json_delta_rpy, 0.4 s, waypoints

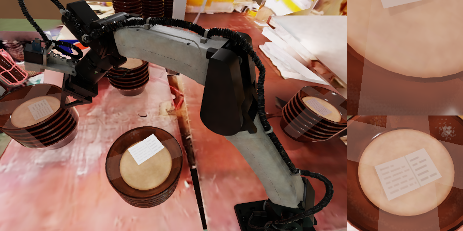R 319 209 155, -12 76 -64, 98 19 4, 60. L 288 389 91, -1 -60 -80, -95 -24 18, 33. Camera -15 -14 465, 62 -14 -78, -13 -99 7

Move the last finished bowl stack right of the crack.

{"right": {"position": {"x": 0.0, "y": 6.4, "z": -19.5}, "rotation": {"roll": -0.6, "pitch": 0.2, "yaw": 0.0}, "grip": 0.65}, "left": {"position": {"x": 4.6, "y": -36.3, "z": 5.9}, "rotation": {"roll": -7.0, "pitch": -0.2, "yaw": -0.2}, "grip": 0.34}}
